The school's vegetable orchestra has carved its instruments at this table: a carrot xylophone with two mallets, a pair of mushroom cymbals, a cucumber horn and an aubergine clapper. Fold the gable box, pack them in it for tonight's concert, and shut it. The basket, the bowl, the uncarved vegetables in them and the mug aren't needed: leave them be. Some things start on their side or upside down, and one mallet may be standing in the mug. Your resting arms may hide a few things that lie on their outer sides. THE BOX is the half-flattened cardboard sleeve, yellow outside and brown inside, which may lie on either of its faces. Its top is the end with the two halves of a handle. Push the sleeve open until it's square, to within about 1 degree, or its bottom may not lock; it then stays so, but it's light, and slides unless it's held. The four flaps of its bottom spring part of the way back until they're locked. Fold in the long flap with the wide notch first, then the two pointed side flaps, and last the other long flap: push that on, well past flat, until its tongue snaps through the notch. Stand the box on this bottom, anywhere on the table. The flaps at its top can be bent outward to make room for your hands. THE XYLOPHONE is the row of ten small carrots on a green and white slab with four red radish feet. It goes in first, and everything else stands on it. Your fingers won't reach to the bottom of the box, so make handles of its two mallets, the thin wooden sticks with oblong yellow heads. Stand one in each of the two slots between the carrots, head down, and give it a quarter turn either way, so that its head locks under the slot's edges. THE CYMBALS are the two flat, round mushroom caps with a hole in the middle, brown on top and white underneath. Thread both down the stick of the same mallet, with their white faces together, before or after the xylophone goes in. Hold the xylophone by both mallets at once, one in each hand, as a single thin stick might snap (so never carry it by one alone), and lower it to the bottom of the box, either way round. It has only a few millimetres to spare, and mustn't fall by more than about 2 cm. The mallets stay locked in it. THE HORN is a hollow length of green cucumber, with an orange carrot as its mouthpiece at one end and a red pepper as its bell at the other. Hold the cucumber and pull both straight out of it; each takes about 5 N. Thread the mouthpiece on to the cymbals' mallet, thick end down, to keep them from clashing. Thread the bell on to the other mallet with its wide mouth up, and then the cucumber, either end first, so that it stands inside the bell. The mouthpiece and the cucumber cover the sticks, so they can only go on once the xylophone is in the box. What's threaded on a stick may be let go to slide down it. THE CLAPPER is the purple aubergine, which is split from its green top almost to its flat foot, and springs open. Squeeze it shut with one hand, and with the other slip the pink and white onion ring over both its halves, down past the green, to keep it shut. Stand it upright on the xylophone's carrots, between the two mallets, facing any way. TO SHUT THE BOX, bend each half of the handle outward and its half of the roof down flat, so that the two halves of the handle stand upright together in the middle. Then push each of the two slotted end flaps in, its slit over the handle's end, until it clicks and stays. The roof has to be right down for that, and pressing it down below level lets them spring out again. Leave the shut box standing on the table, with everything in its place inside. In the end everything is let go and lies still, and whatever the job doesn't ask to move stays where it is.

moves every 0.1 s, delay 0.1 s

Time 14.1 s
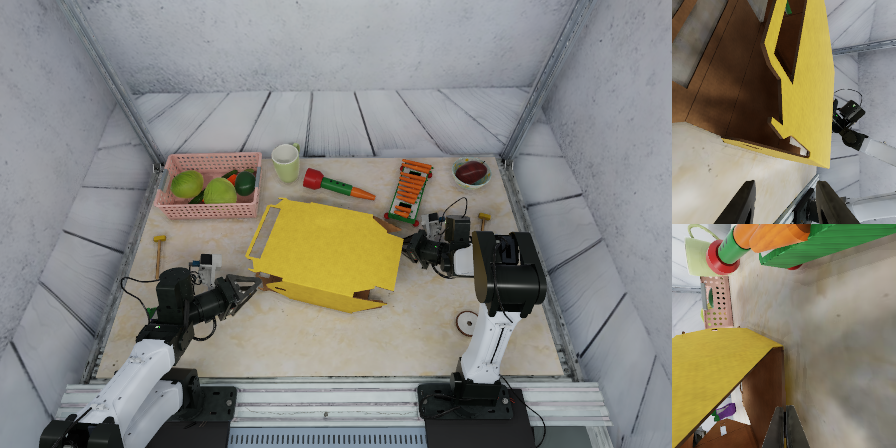C556 R536727386423544547544589488002 L450706345574536557541409505041

L502491497512506495500
L502491497513506495500
L505491495511506496500
L507492493509507497500
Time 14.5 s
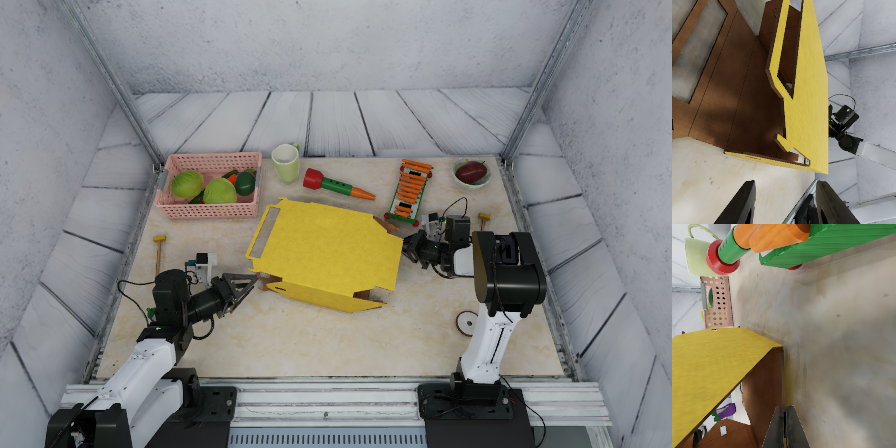C556 R536727386423544547544589488002 L448706347574531560538408501041

L508491492507507497500
L508493491505507498500
L507496490504506498500
L507496490504506498500
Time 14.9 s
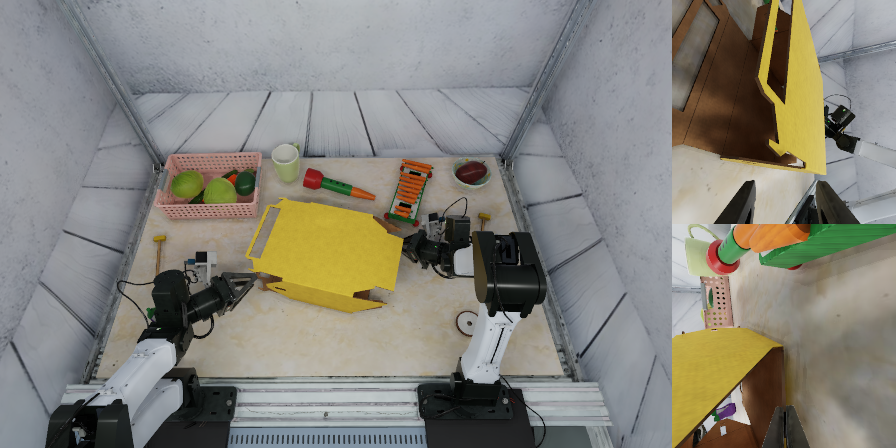C556 R536727386423544547544589488002 L448704348575528560538407497041

L506497491503506498500
L505497494503504499500
L503498497502503500500
hold
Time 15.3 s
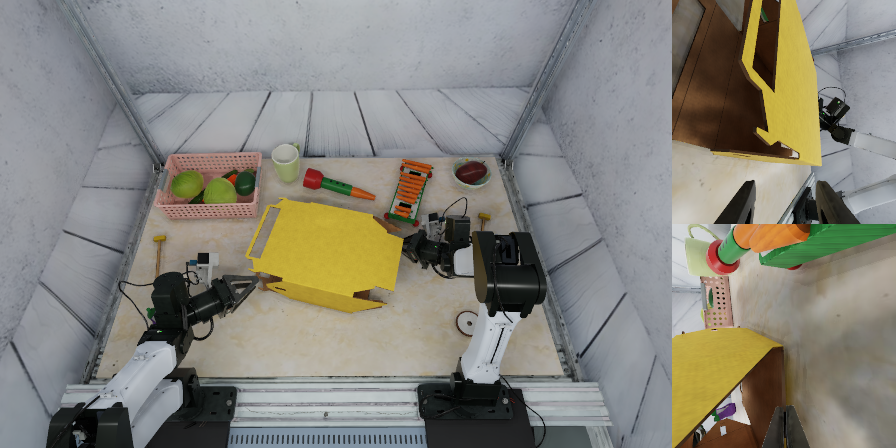C556 R536727386423544547544589488002 L450703346578525557536407493041

hold
hold
hold
hold
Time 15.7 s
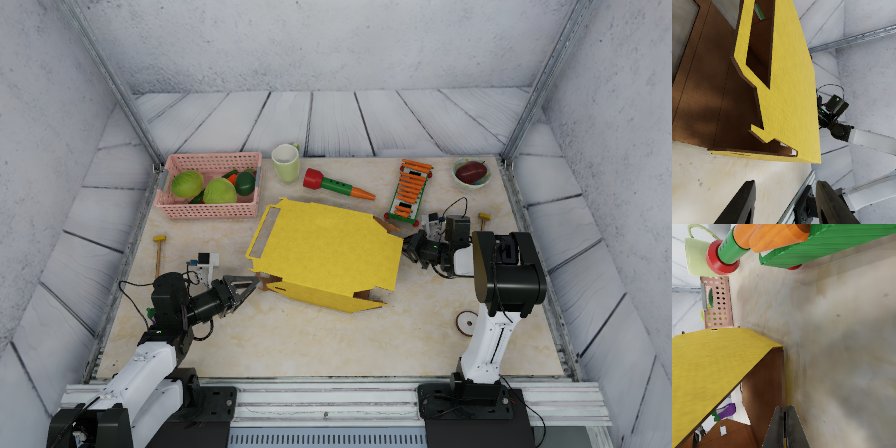C556 R536727386423544547544589488002 L450703346578525557536407491041

L506502508
L512503516500500500500
L516502524502500500500
L516498530503498500500
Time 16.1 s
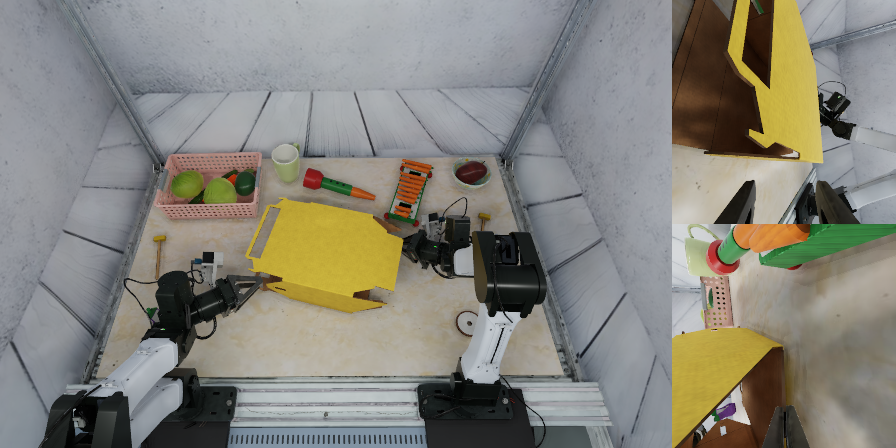C556 R536727386423544547544589488002 L453706346580527554536407492041

L516488536507497499500
L516480539511497499500
L510479531509496500471
L505479520507496502471
